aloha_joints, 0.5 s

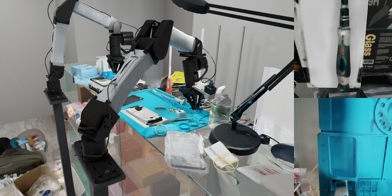R joints 18 143 124 -72 13 108, 466 -195 22, 6 -23 -97, -100 -2 -6, 16. L joints -4 103 78 -66 0 -5, 322 290 88, -2 1 -100, 3 -100 -1, 33. Camera -141 -825 371, 48 81 -34, 86 -51 0
[-0.065, 1.799, 1.361, -1.151, -0.003, -0.095, 0.36, 0.322, 2.498, 2.169, -1.261, 0.235, 1.887, 0.18]

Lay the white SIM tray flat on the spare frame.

[-0.065, 1.799, 1.361, -1.151, -0.003, -0.095, 0.36, 0.321, 2.514, 2.149, -1.229, 0.231, 1.881, 0.19]
